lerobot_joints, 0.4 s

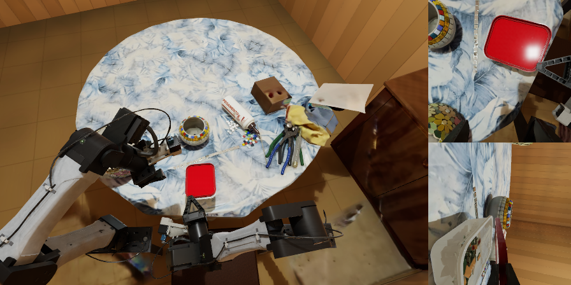R joints 99 113 60 -16 78 -24, 107 68 96, 95 23 -20, 18 10 98, 8. L joints -33 65 73 -78 14 32, 165 154 228, 15 -38 -91, -93 -38 0, 61. Camera -88 17 867, 46 -3 -89, -2 -100 2
{"right_j1.pos": 98.7, "right_j2.pos": 113.3, "right_j3.pos": 59.7, "right_j4.pos": -16.1, "right_j5.pos": 77.9, "right_j6.pos": -24.0, "right_grip.pos": 8, "left_j1.pos": -33.2, "left_j2.pos": 64.9, "left_j3.pos": 73.4, "left_j4.pos": -78.3, "left_j5.pos": 13.7, "left_j6.pos": 32.1, "left_grip.pos": 66}

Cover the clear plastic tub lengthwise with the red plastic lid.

{"right_j1.pos": 99.0, "right_j2.pos": 115.0, "right_j3.pos": 60.4, "right_j4.pos": -15.8, "right_j5.pos": 80.1, "right_j6.pos": -20.4, "right_grip.pos": 2, "left_j1.pos": -33.2, "left_j2.pos": 64.9, "left_j3.pos": 73.4, "left_j4.pos": -78.3, "left_j5.pos": 13.7, "left_j6.pos": 32.1, "left_grip.pos": 67}
